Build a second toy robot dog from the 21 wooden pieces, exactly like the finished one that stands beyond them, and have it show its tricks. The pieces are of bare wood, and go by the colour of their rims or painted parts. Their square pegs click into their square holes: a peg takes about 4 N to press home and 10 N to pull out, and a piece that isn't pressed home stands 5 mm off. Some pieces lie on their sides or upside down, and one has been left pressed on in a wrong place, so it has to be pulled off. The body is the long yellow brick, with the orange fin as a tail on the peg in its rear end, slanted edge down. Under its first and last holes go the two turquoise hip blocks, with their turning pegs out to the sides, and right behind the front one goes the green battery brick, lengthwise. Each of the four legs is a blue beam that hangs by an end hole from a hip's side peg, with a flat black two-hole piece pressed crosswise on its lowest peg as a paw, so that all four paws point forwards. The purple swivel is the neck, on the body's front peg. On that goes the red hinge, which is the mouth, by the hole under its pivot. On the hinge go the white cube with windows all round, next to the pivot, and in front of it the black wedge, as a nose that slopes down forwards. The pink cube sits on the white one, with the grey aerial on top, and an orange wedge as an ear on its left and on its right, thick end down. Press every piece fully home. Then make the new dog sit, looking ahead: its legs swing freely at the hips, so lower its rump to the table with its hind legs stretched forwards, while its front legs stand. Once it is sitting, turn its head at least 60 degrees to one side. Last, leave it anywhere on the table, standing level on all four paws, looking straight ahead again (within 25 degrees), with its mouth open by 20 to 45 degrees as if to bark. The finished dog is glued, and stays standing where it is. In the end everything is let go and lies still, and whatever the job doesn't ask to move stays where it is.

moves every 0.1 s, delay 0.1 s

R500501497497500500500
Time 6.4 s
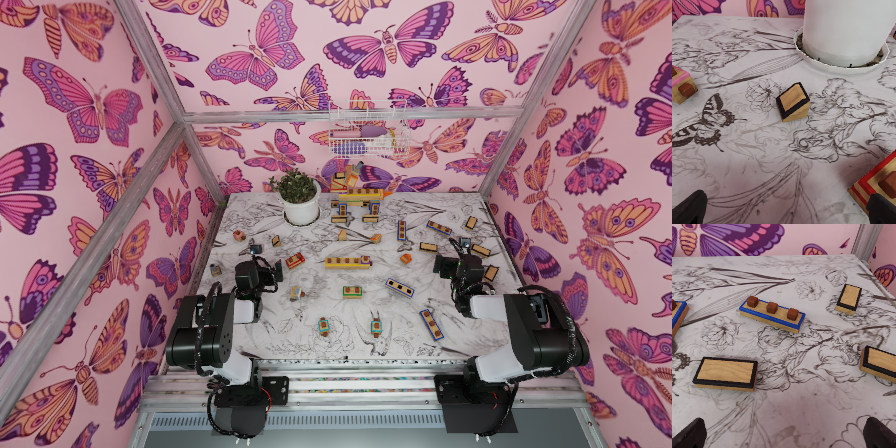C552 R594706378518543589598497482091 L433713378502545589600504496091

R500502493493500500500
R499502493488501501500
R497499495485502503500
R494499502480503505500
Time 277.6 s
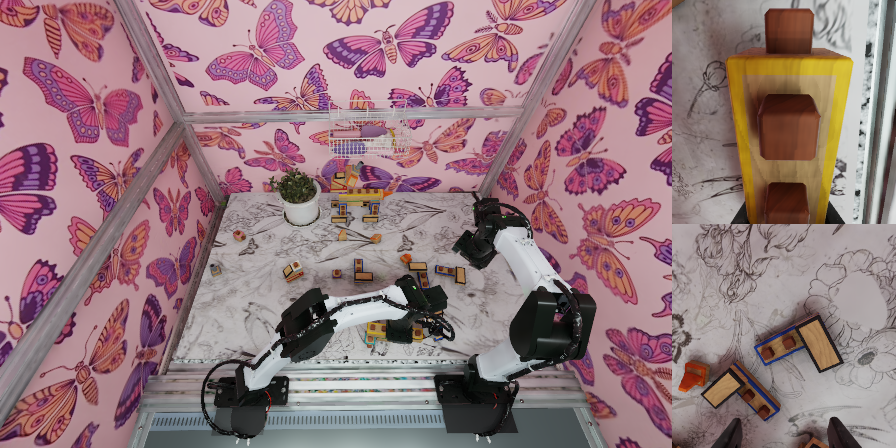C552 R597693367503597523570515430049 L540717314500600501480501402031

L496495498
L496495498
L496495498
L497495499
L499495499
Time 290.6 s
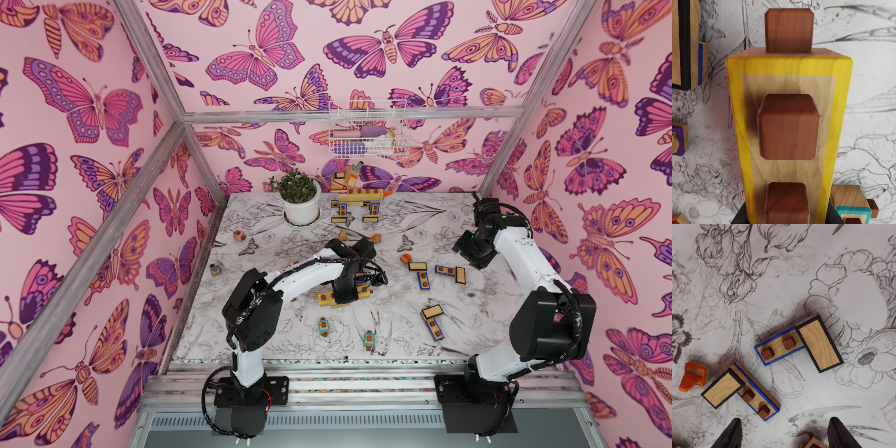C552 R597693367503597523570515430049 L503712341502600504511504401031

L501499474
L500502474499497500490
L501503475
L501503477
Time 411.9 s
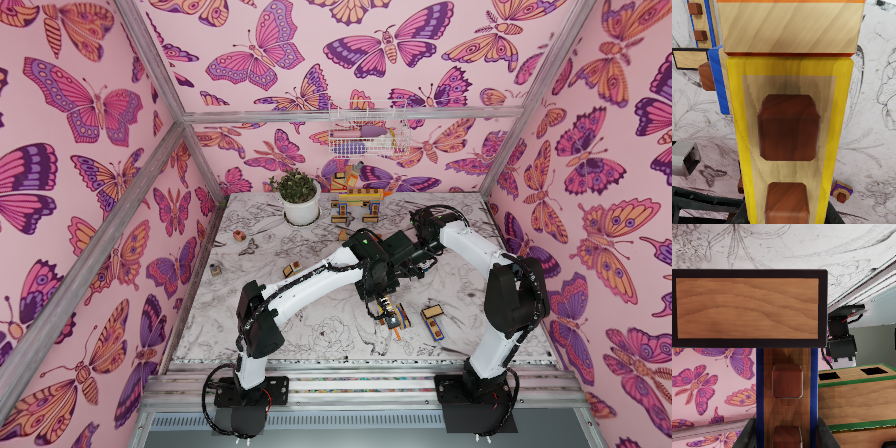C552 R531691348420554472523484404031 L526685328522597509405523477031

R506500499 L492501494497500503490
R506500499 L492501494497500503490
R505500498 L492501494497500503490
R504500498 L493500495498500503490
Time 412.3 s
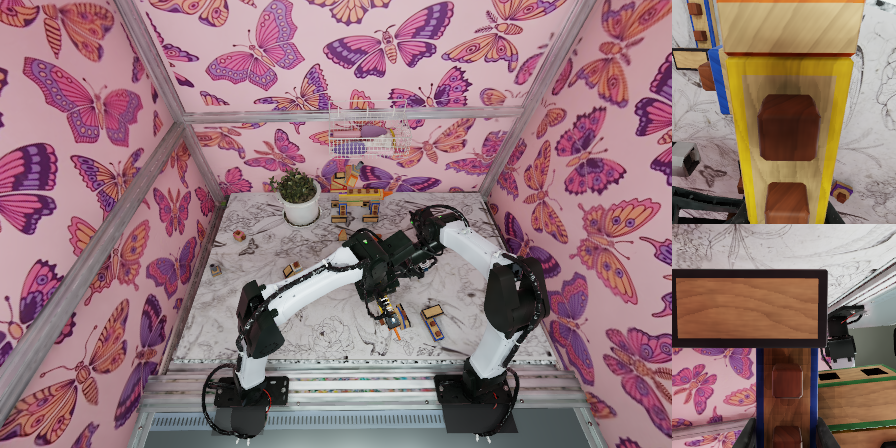C552 R531691348420554472523485404031 L526685328522597509405523477031

R504500498 L494500496498500503490
R503500498 L495500497
R502500498 L498499499
R501500498 L500499502
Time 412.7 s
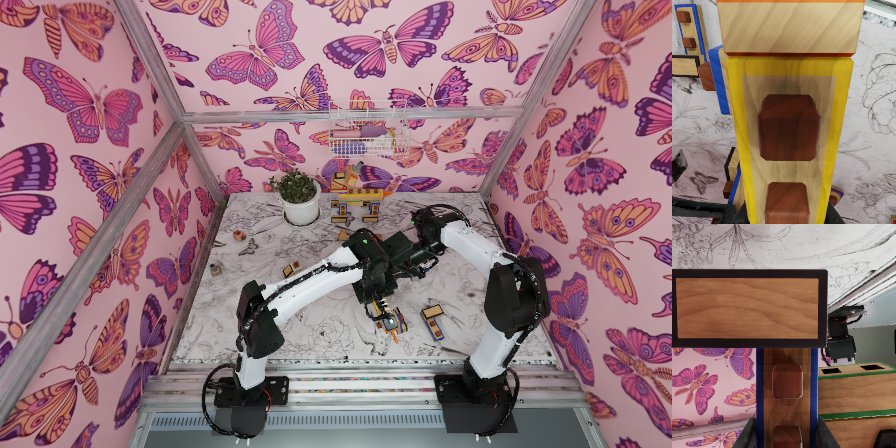C552 R532691348420554472523485404031 L524685326518598505405519477031

R501500497 L502499503
R501500498 L502500504
R501501498 L502500504
L501500503
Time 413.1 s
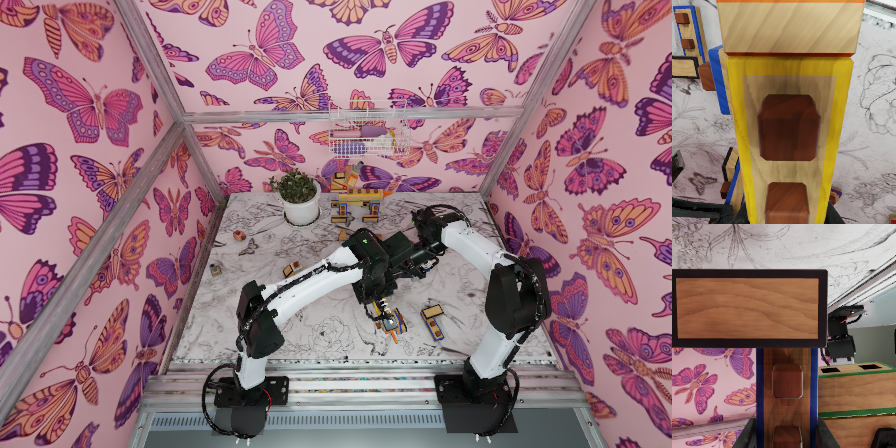C552 R532691348420554473523485404031 L523685326518598505405519477031

L501500503
L501501503
L501501503
L500501502
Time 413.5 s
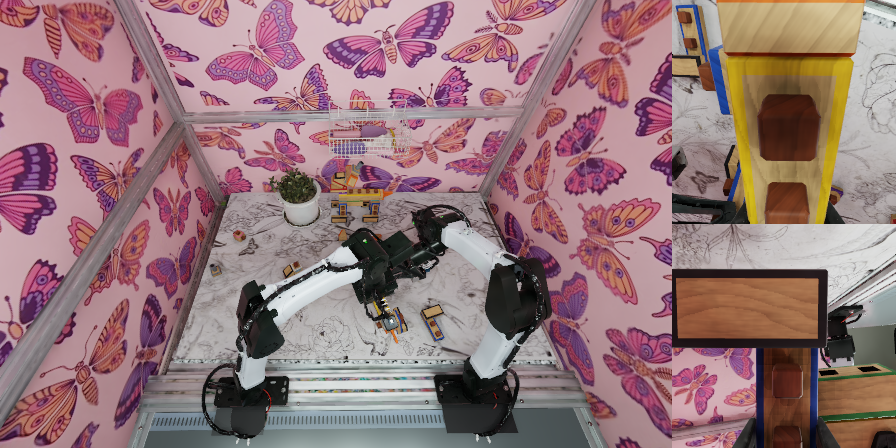C552 R532691348420554472523484404031 L524684326519598506405520477031

hold
hold
hold
hold
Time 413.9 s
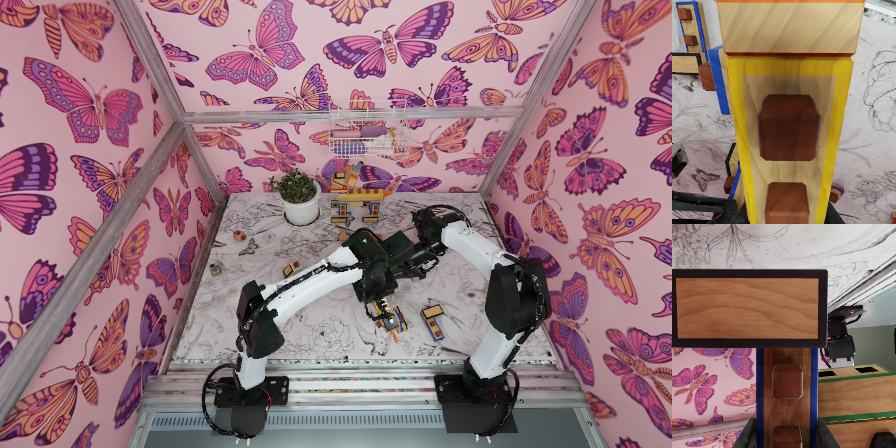C552 R532691348421554472523484404031 L524684327519598507405520477031

hold
R496500499
R493500499500498500490
R494500500
R494500500
R496500502
R496500502
R496500502
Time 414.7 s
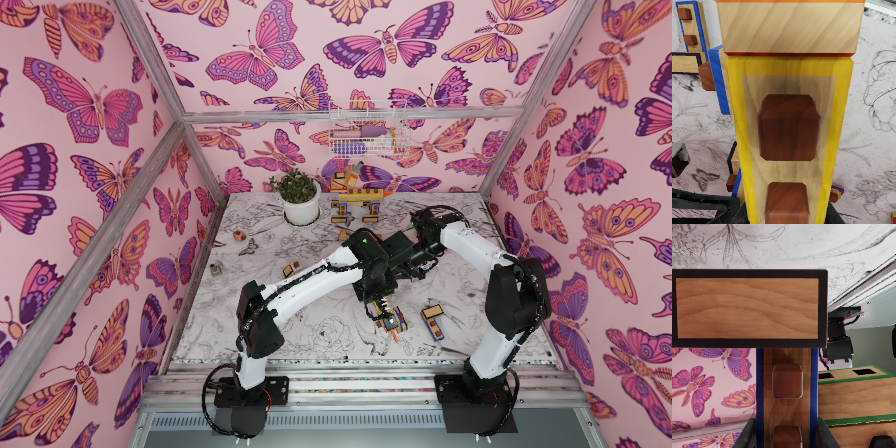C552 R532691347421554471524484404031 L524684327519598507405520477031

R496500502
R497500503
R498500504
R498500504
R499500503
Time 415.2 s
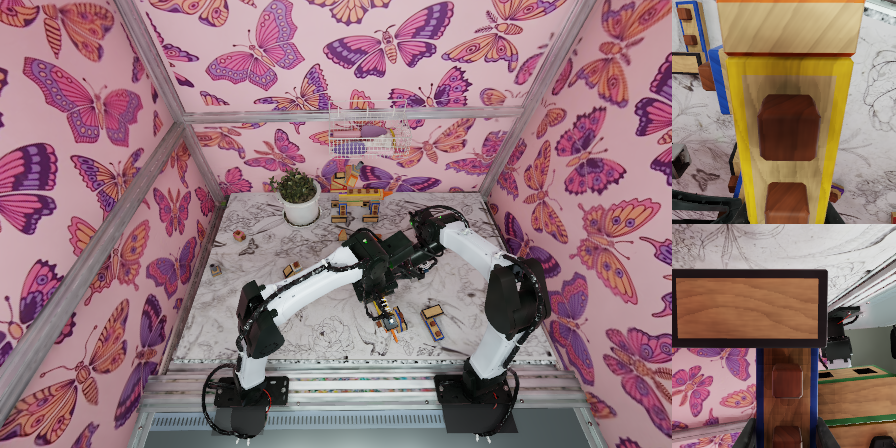C552 R531690347421554471524485404031 L524684327519598507405520477031

R499502502
R499502502
R500502501
hold
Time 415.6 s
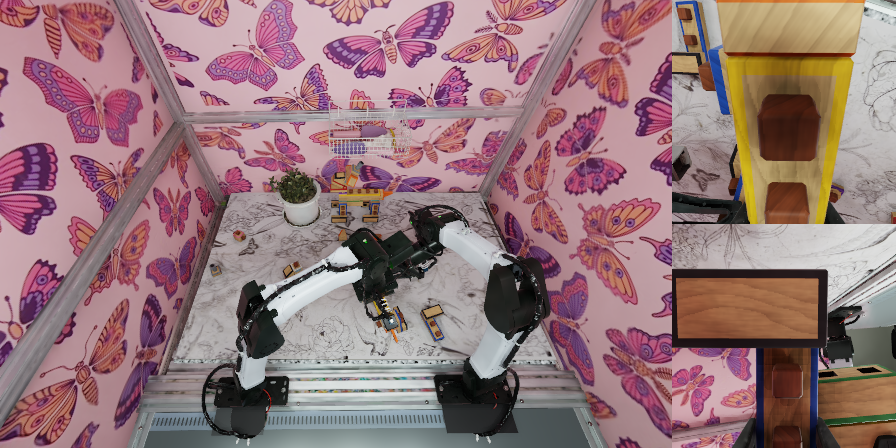C552 R531691348421554471524485404031 L524684327519598507405520477031

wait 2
R498500499
R496500499
R494501498500499500490
R493501497
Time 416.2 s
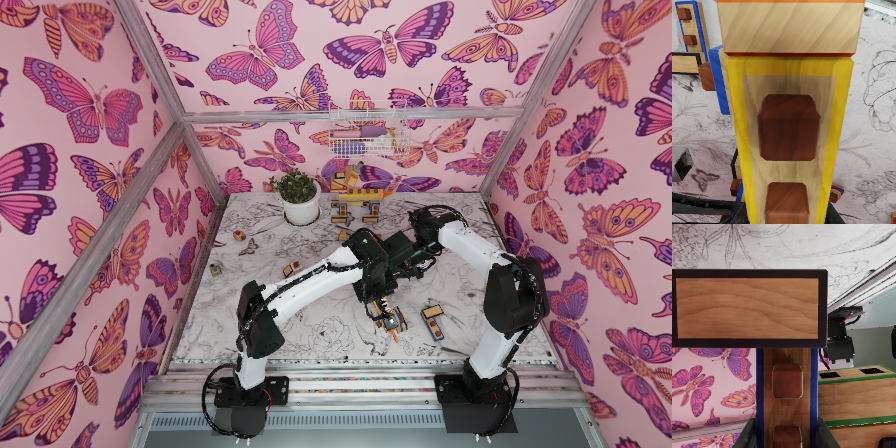C552 R530691348421554471524485404031 L524685327519598507405520477031

R495501498
R496501498 L502500501
R498501499 L503500501
R498501498 L504500501
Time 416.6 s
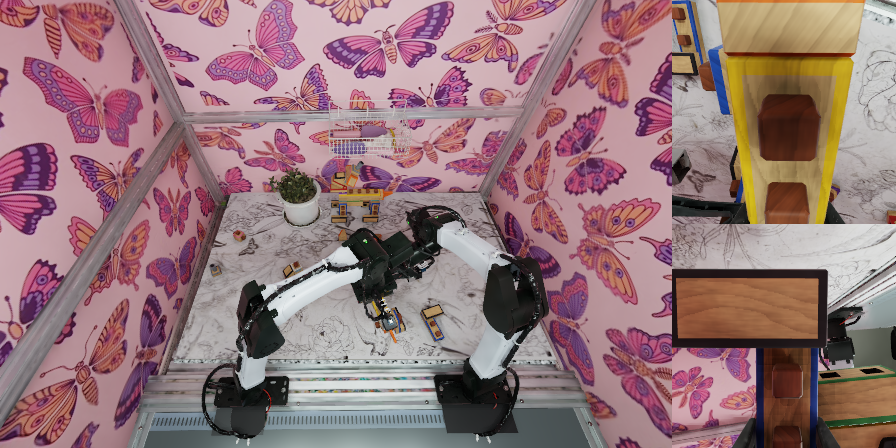C552 R529691348421555471525485404031 L523685327517598506404518477031

R498500498 L504500501
R498500498 L504500501
R498500498 L503500501
R498500498 L503499501
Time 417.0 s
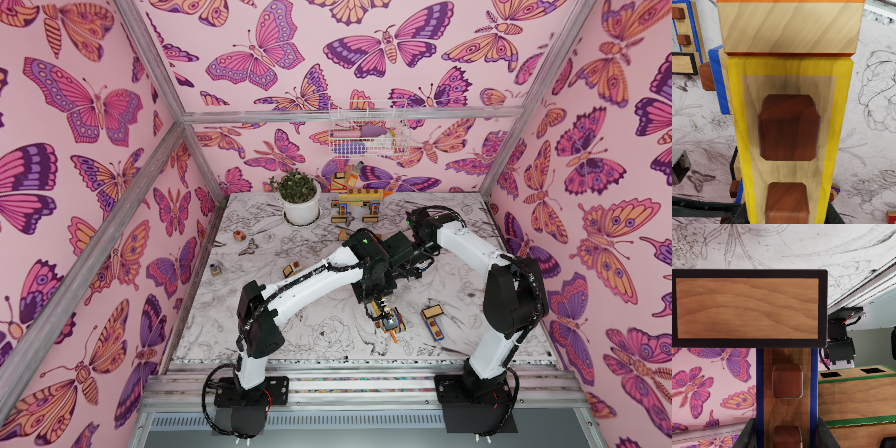C552 R529691348421555471524485404031 L523685327517598506404518477031

R499500498 L503499501
R499500498 L503499501
R499500498 L503499501
R499500498 L503499501
R499500498 L503499501
R507499500499501501490 L503498501
R514498502499502500490 L503498501
R513498502 L503498501
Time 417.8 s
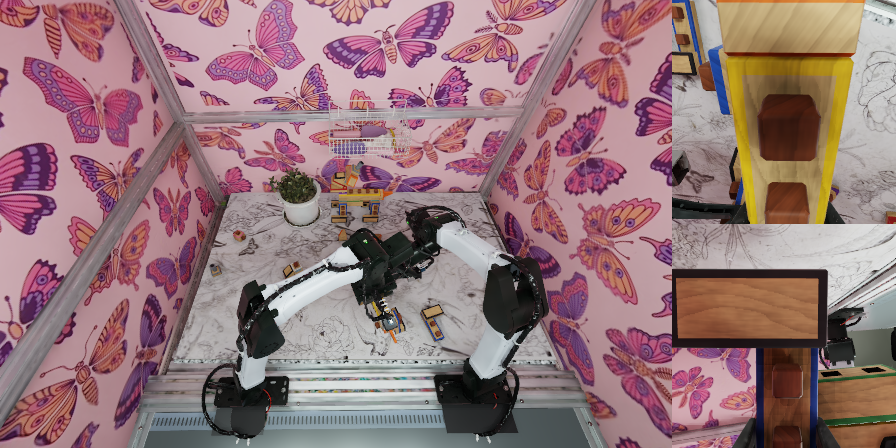C552 R529691348421555472524485404031 L523685327517598506405518476031

R511498501 L502499500
R507499499 L498500498
R505499499 L497500498
R505499499 L497500498
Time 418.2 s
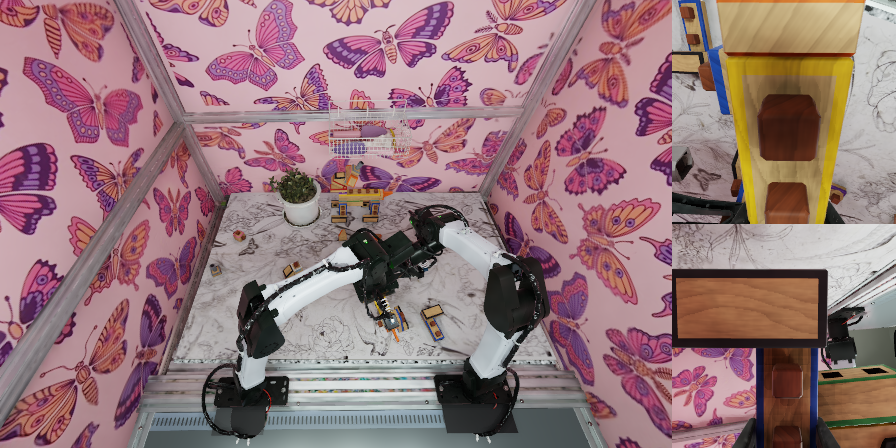C552 R531691349421555472523485404031 L525685327520598507405521477031

R505499499 L497500498
R505499499 L497500498
R504499499 L496500499
R503499500 L495500498
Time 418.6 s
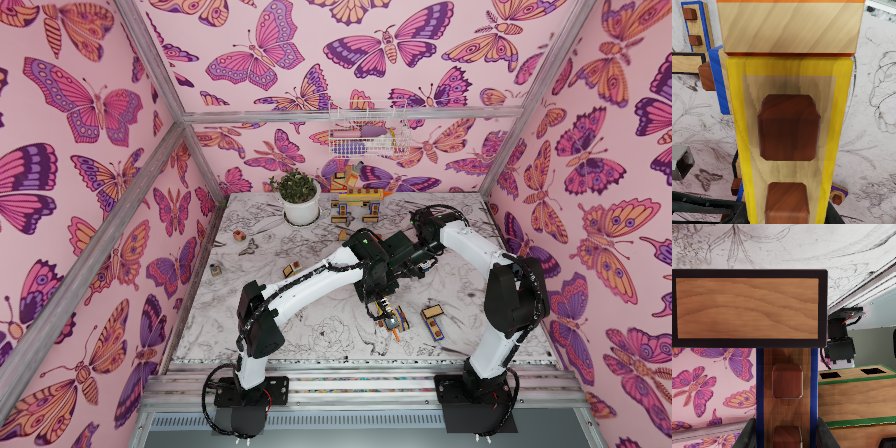C552 R532691348421555472523484404031 L525685327520598507405521477031

R502499500 L495500498
L495500498
L495500498
L495500498
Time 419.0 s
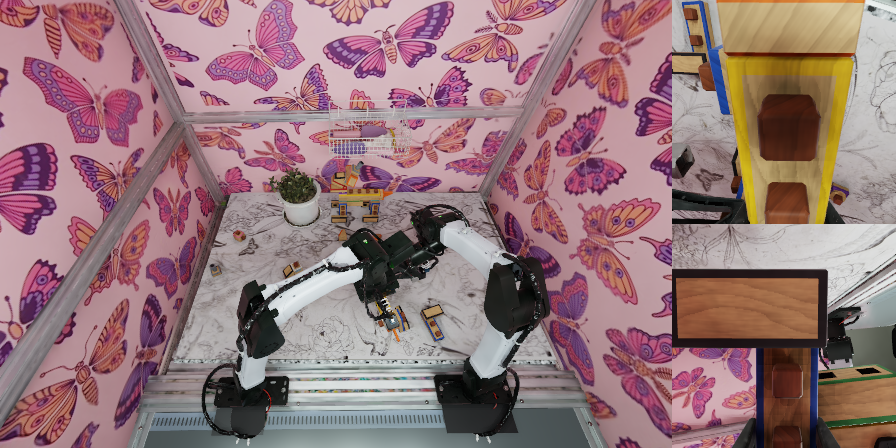C552 R532691348421554471524484404031 L525685327520598507405521477031

L496500499
L497500500
hold
hold
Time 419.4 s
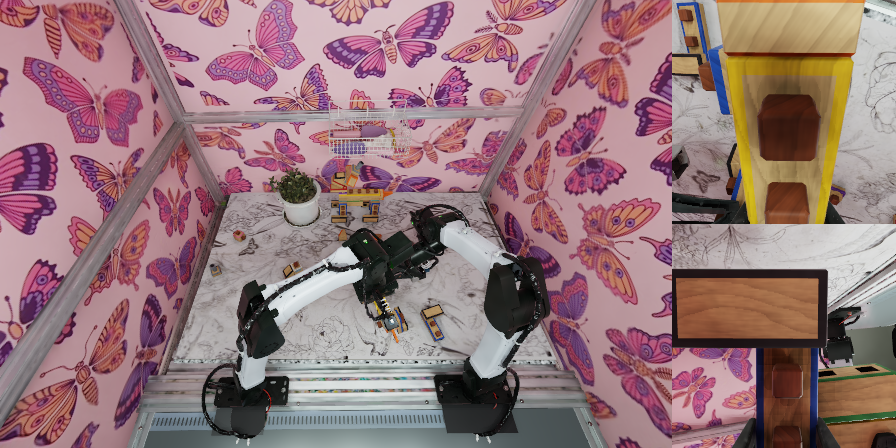C552 R532691348421554471524484404031 L524685327519598506405520477031

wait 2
R498500499
R495501498500499500490
R496501498
R497500500
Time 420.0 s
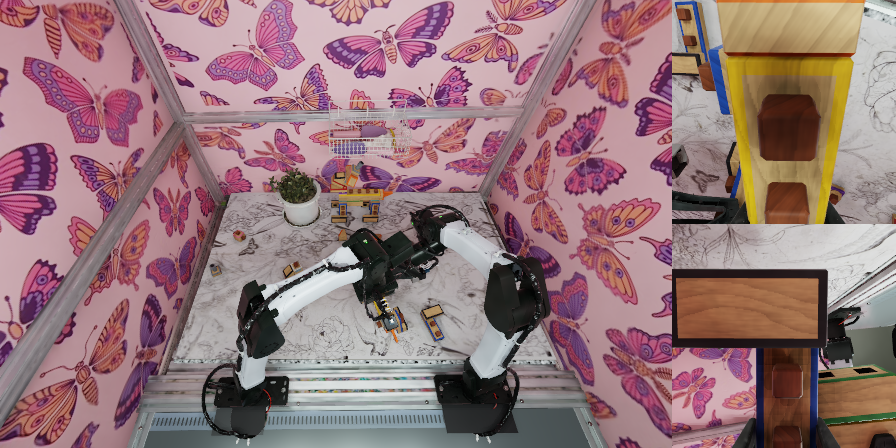C552 R532691348421554471524483404031 L524685327519598506405520477031

R497500500
R497500500
R497500500
R497500500
R497500500
R498500500
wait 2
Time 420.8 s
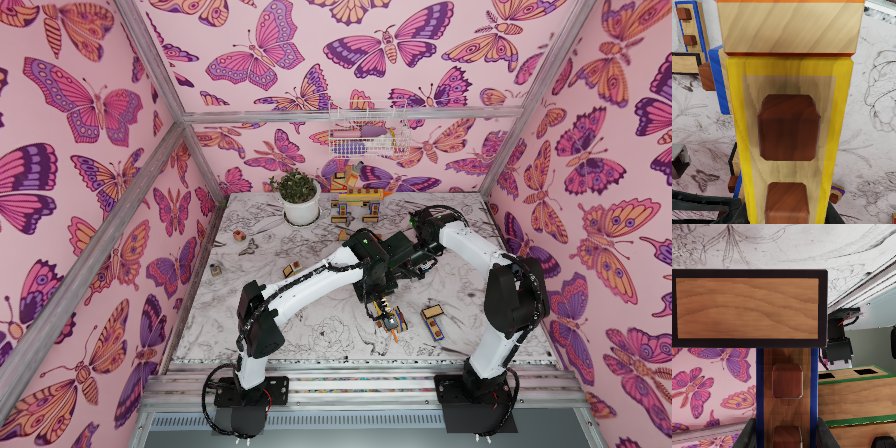C552 R531691347421554471524484404031 L524685327519598507405520477031

hold
R498500500
R496501499
R494501499500499500490
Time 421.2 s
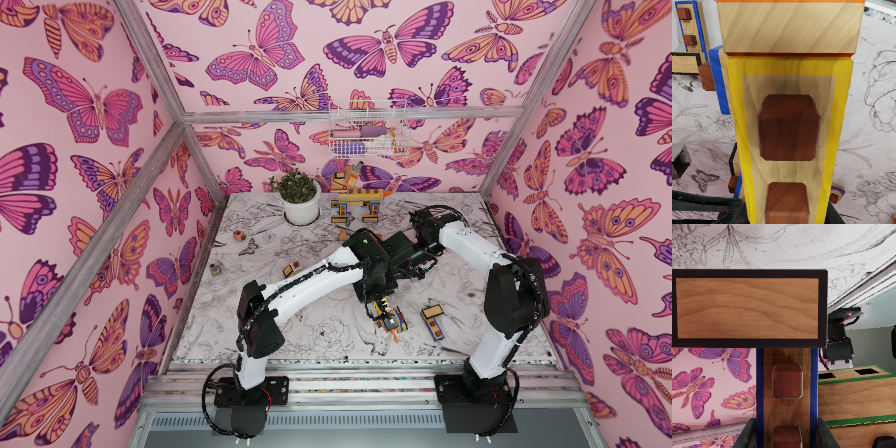C552 R531691347421554471524484404031 L524685327519598507405520477031

R493502498
R495502499
R497502499
hold
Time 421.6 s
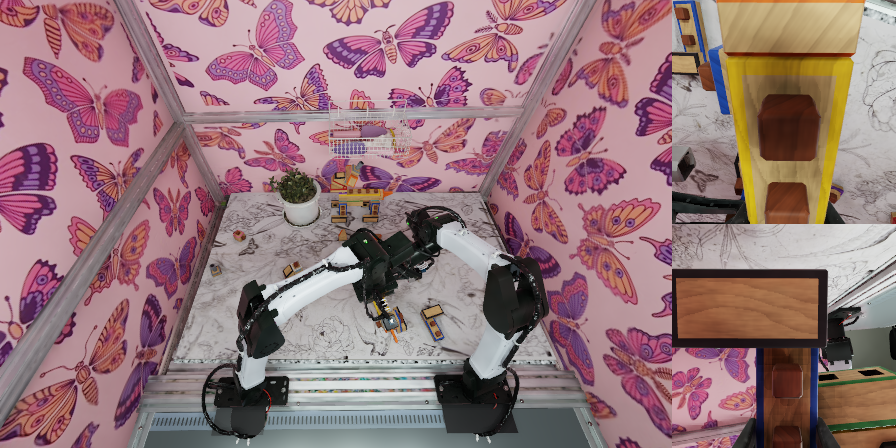C552 R529691347422555470525484404031 L524685327518598507405519477031

hold
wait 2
R496499497498497502490 L513495504503503494490
R492497494497496503490 L524490508507506488490
R488496491496495504490 L536482512510507483490
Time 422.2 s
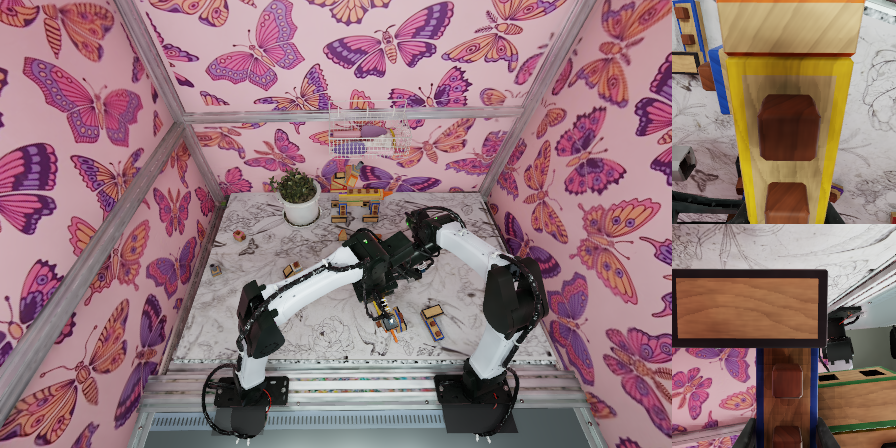C552 R529691347421554470525484404031 L524685327518598507405519477031

R484495488495494506490 L548475516512508477490
R485495489496494505490 L547475516512508477490
R487494490496495505490 L545476516512507478490
R487494490496495505490 L545476516512507478490
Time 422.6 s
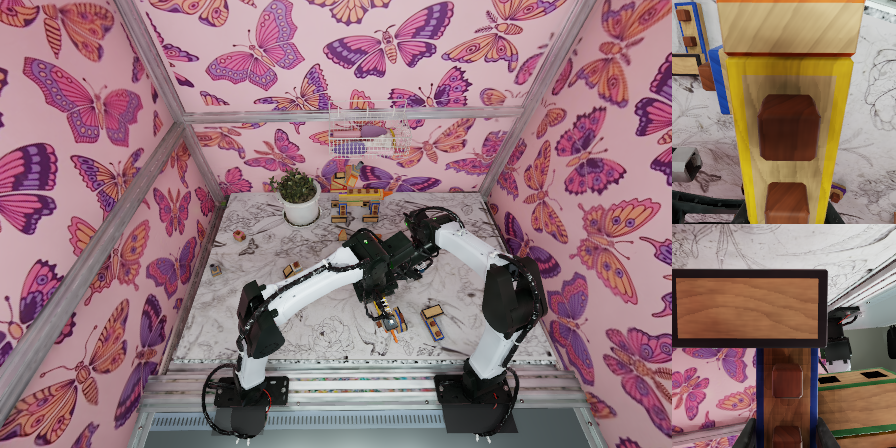C552 R528692347422554469526484405031 L524685327519598507404520478031

R487494490496495505490 L545476516512507478490
R487494490496495505490 L545476516512507478490
R487494490496495505490 L545476516512507478490
R497497497497498502490 L521489508506504489490
R506499503499500499490 L496502500500500501490
R505499503 L497502501
R504499502 L497502501
R503499501 L497502499
R503499501 L498502499
R503499501 L498502499
R503499501 L498502499
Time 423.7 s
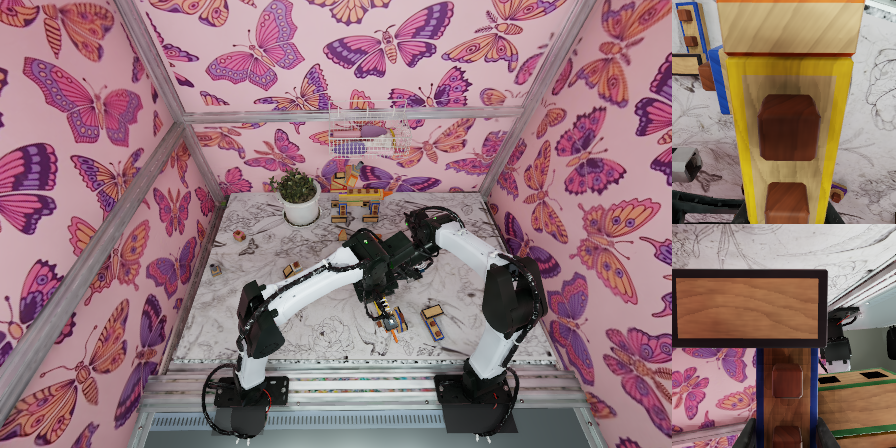C552 R528691347422554470526485405031 L524685327519598507404520479031

R502499501 L497502499
L497502499
L496501498
L497500498
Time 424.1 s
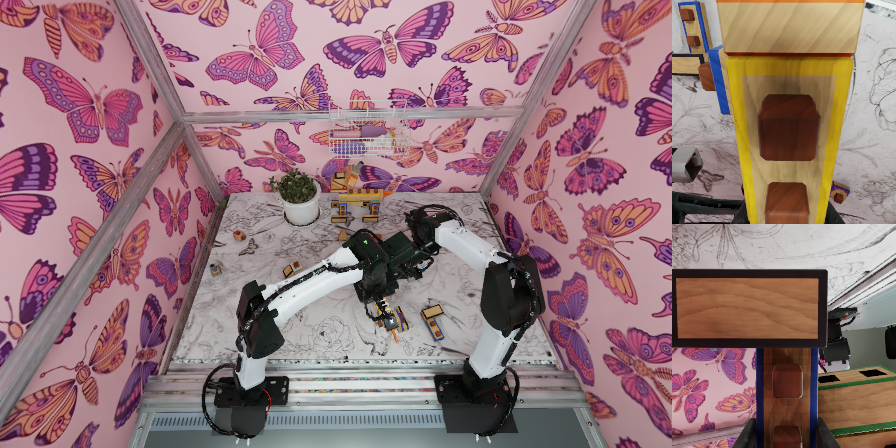C552 R529692347422555468527483405031 L525685327520598507405521479031

L497501499
L497501499
L497501499
R500500500500500500519 L497501499
R500500500500500500519 L497501499
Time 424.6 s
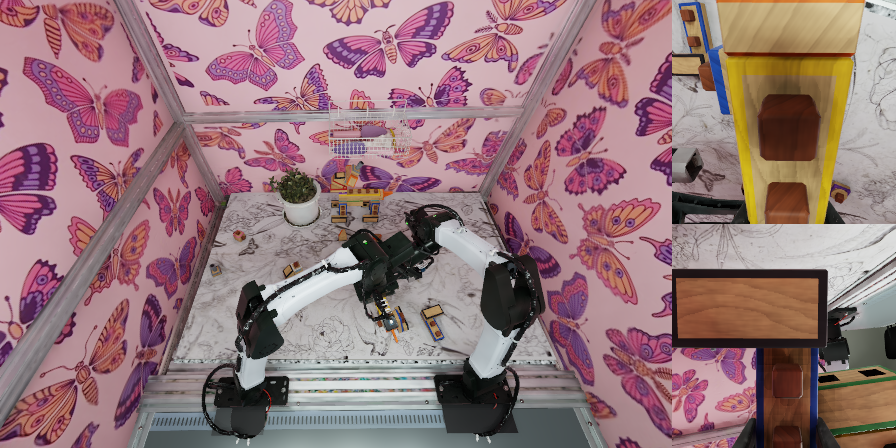C552 R529691347423555468527483405031 L525685327520598508404521480031

R500500500500500500517 L497501499
L501498500
L505496502
L505496503502500498490
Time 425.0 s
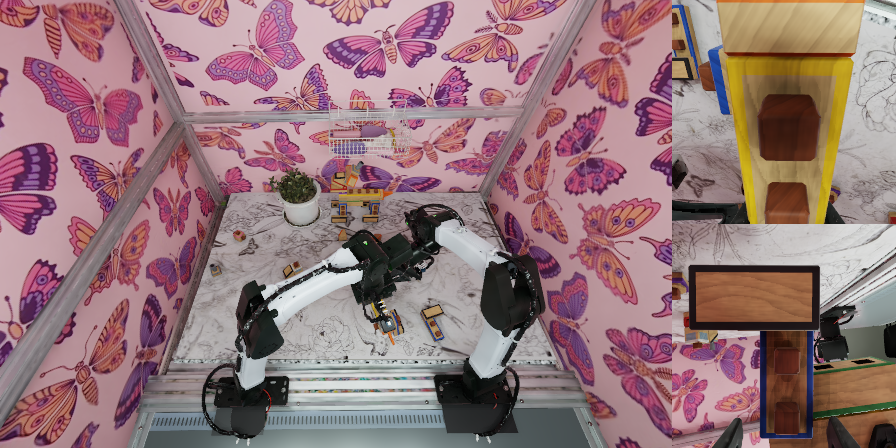C552 R529691347422554468527482405048 L522686326516598506404517479031

R508497499500499500500 L505496504502500498490
R516493496499497499500 L505496503502500497490
R528487499505494498505 L505496503
R535483501510491497505 L504497503
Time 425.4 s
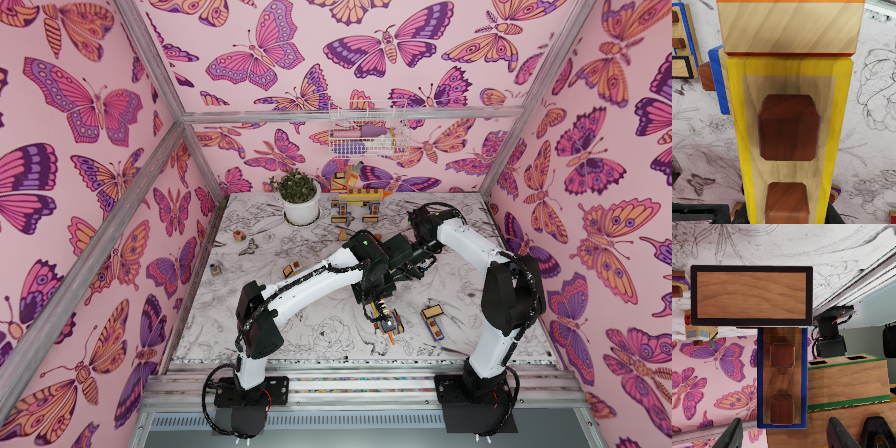C552 R532689347422554468528484405049 L523686326517598506404518479031

R533490490523485493500 L503497501
R529498478533479489500 L501497500
R525503465539474486500 L500498500
R525502461542471486500 L500498500
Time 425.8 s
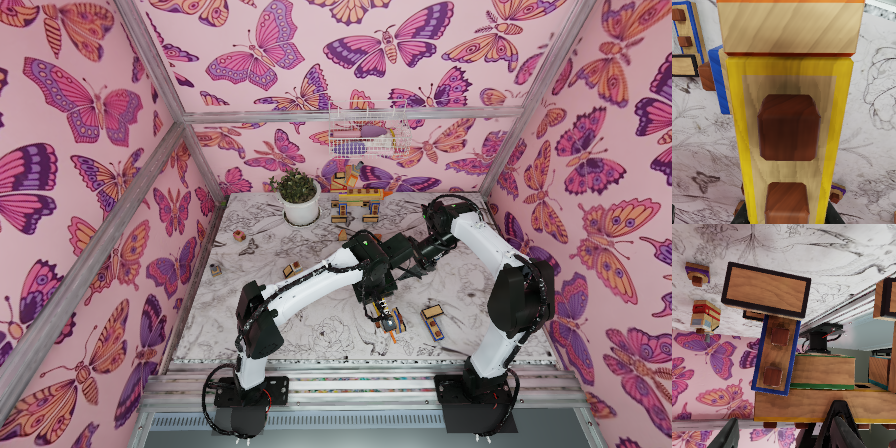C552 R540685348426561472535499406053 L524686327518598507404519479031

R527508466542470485500 L500498500
R529516471541470483500 L500498499
R532524476540469481500 L500498500
R533526479540468480500
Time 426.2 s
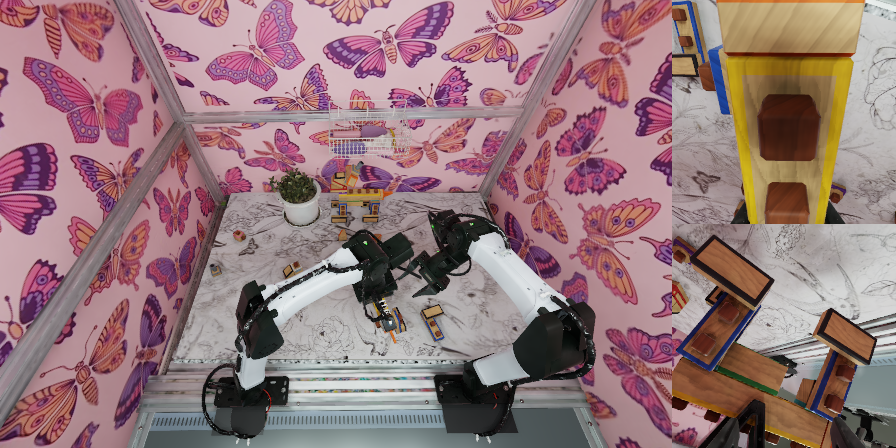C552 R547683335442579482564531429053 L524686327518598507404520479031

R536529483539467479500
R538531486538466477500
R540535490535465475500
R542537493534464474500
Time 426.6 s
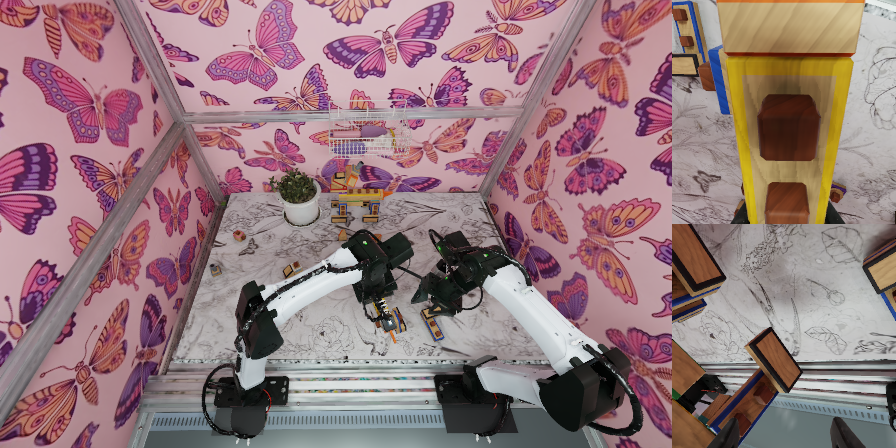C552 R555689325460592495587536466053 L524685327519598507404520479031

R543540496530464472500
R543541496528464471500
R538539499523469474500
R533536501520473477500
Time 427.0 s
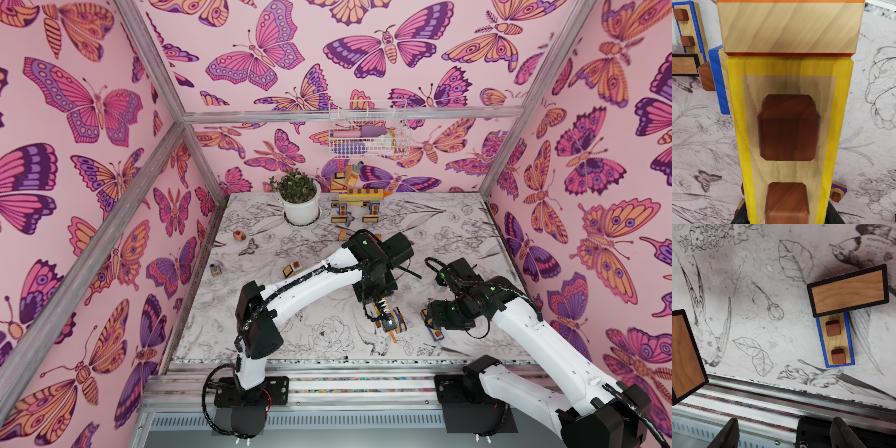C552 R564698319478597506598521502053 L524685327519598508404520480031

R523530505515482483500
R515526507511488488500
R509519508508494493500
R506515508506498495500
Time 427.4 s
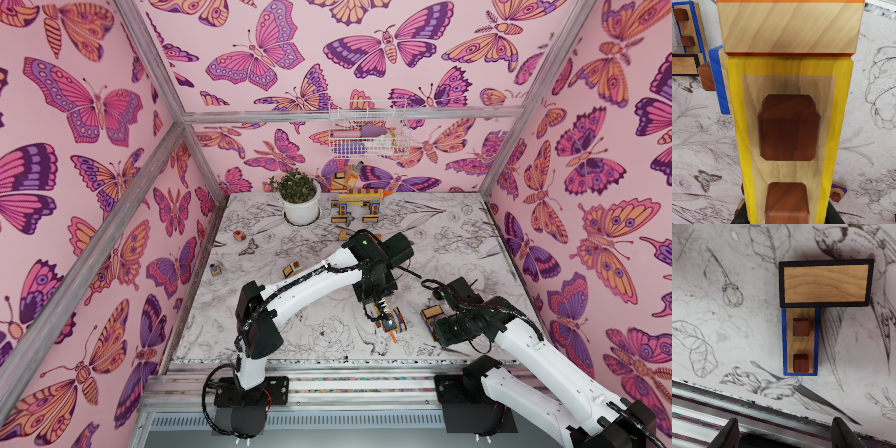C552 R571709316492599514596504527053 L524685327519598508404520480031

R504509508506499497500
R503505508506500497500
R503504508505500497500
R504504508505500497500
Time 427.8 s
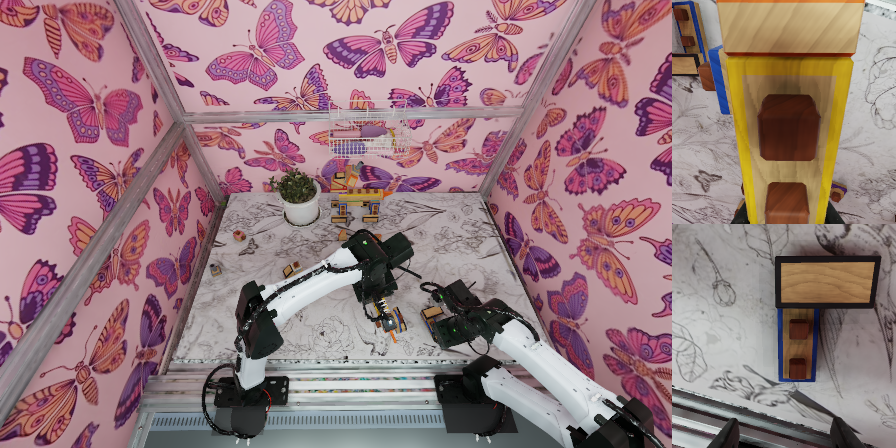C552 R571711316493599515596502528053 L524685327519598508404520480031

R504503508505501498500
R504503507505501497500
R504503506504501498500
R503502505503501498500
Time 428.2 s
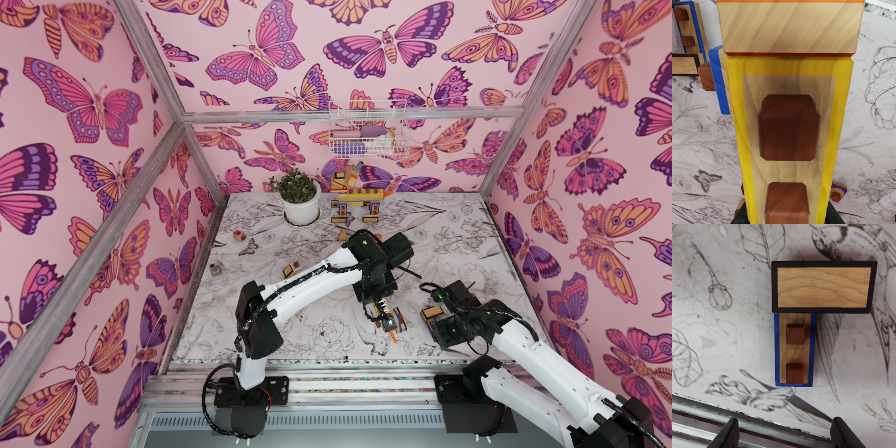C552 R571712316495598517596500528053 L524685327519598508404520480031

R501501503
hold
hold
hold
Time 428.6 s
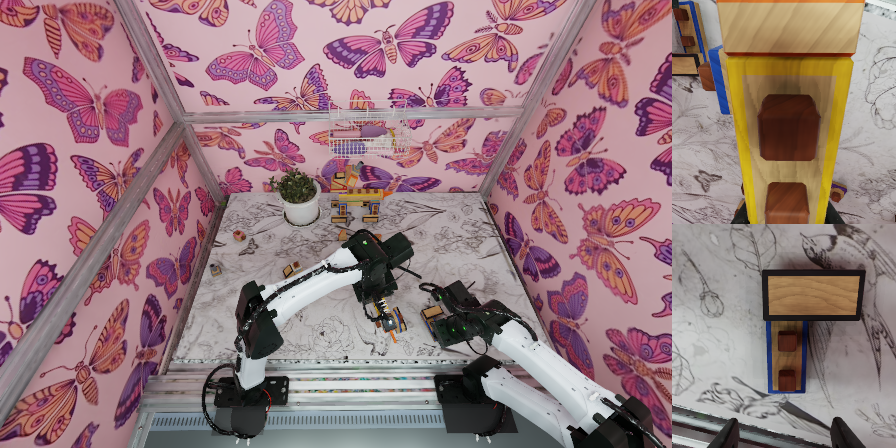C552 R572712318496598519596498528053 L524685327519598508404520480031

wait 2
R497506505501500502500
R495512512503499503500
R495522513503500503500
R495526512503499503500
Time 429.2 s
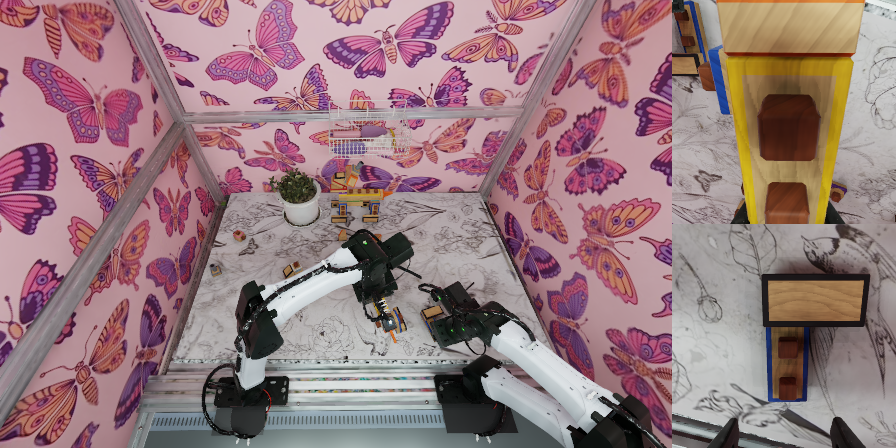C552 R572714318496598520596498528053 L524685327519598508404520480031

R495525508501499502500
R496521506500499501500
R496513505
R498510502500499501500
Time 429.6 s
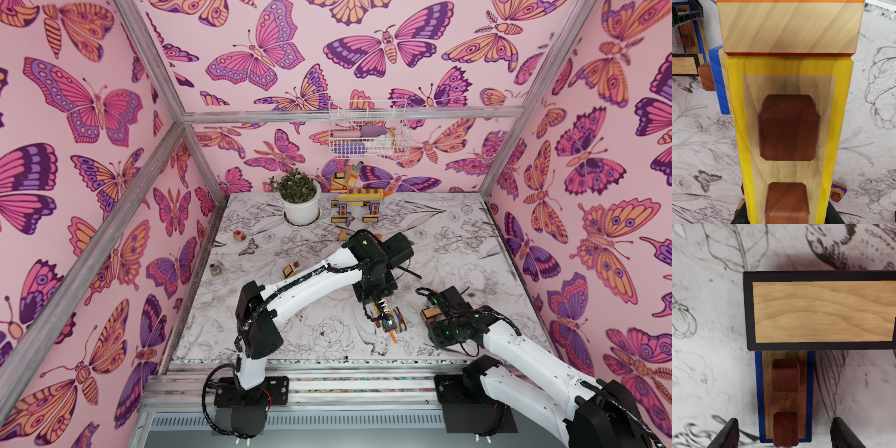C552 R572723319496598520596498527053 L524685327519598507404520480031

R499505501
R499502501
R498500501
hold
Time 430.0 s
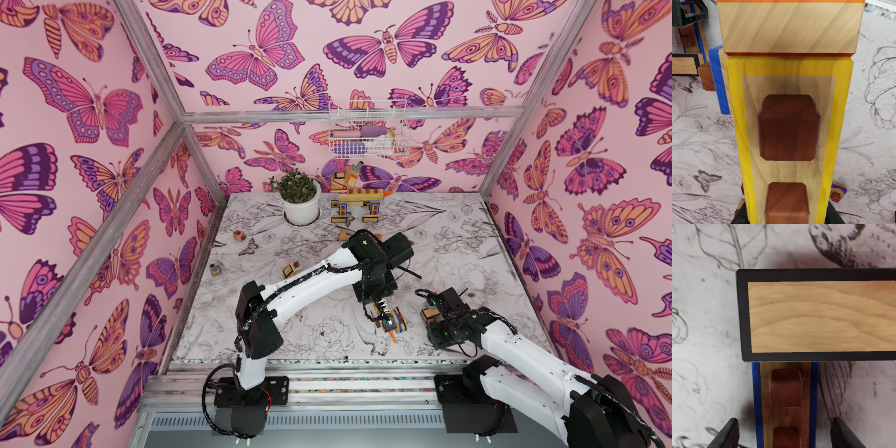C552 R572725319496598520596498527053 L524685327519598507404520480031

hold
hold
R499500500499499501460
R499500500499499501460
R499500500499499501465
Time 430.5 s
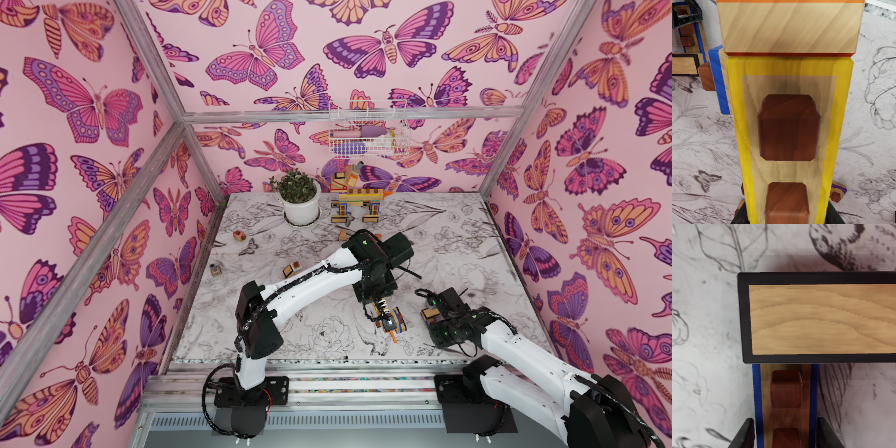C552 R572725320496598520596498527033 L524685327519598507404520480031

R499500500499499500470
R499500500500499500470
R499500500500500500470
L499497500498492499490
L499494499496484498490
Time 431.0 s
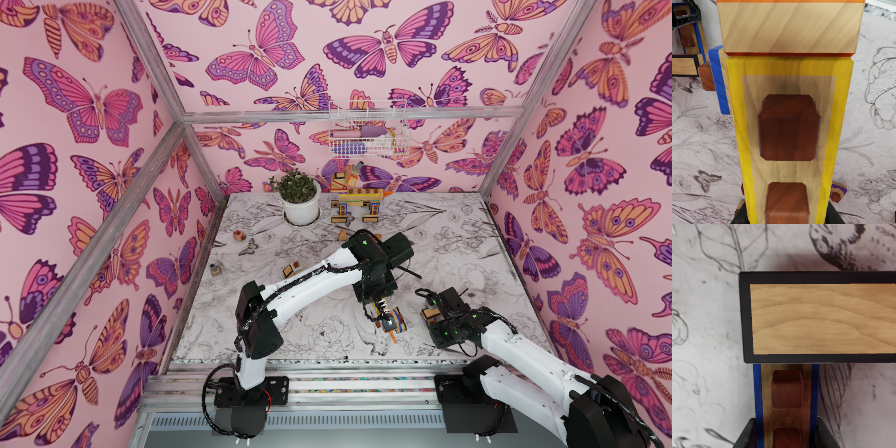C552 R572725320496598520596498528031 L524685327519598507404520480031

L499488500494474495490
L498484500493466493490
L497480501492458491490
L496476502491452490490
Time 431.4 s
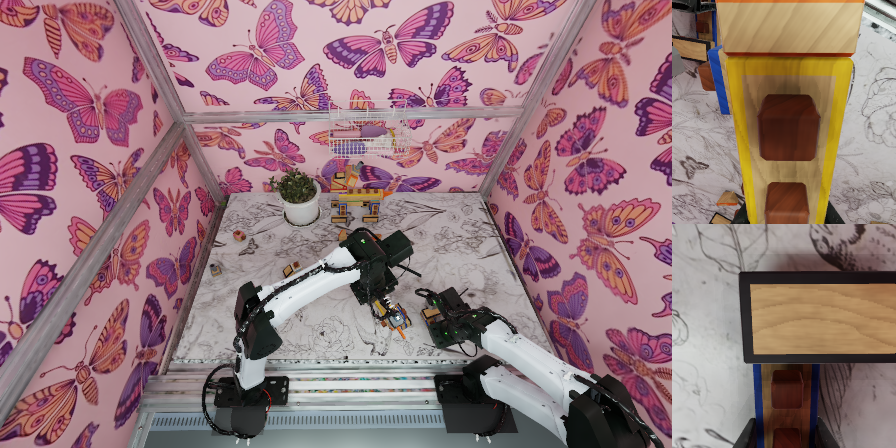C552 R572725320496598520596498528031 L524683327521598507410522463031

L496476504489449489490
L496479505488448489490
L496483505486449489490
L497485505486449490490
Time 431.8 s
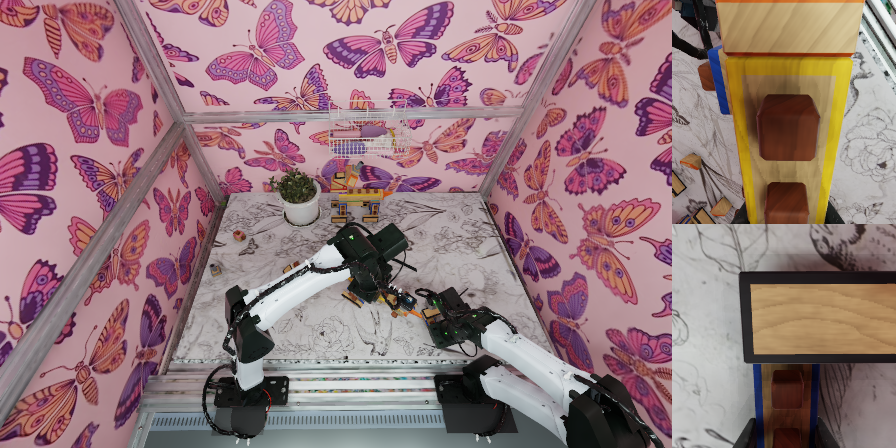C552 R572725320496598520596498528031 L524675327527596510437525427031

L498487505485449490490
L499487505485449490490
R501492495497500500490 L499489505484449490490
R502484490495501500490 L499490506484449490490
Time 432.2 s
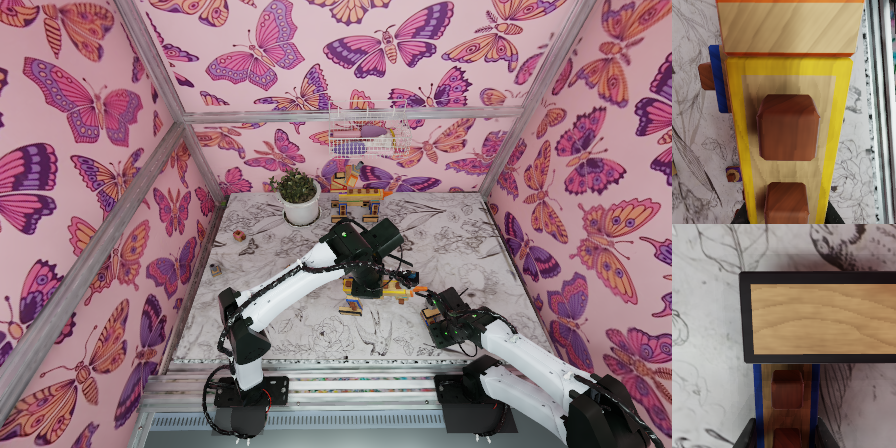C552 R572725320496598520596498528031 L523671329529595510479517404031

R495473494491506504490 L500493507484449490490
R488465501489512509490 L501495507483449491490
R480463509483521514490 L501497508483450492490
R476465512477527518490 L502499508482450493490
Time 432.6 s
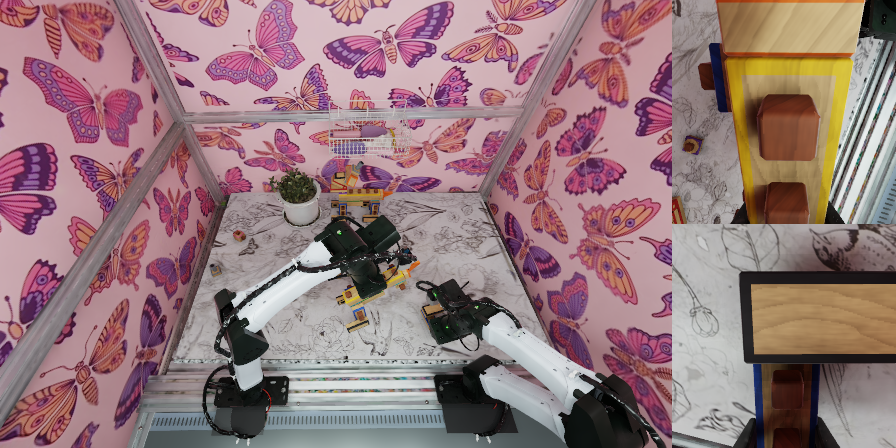C552 R570719320494599514597503525031 L522668330531594510525502403031

R472465514472532520490 L502502509482450494490
R469463515471534521490 L503506509481449495490
R467459517470535522490 L504511510481449496490
R467458517470536523490 L504515511480450497490
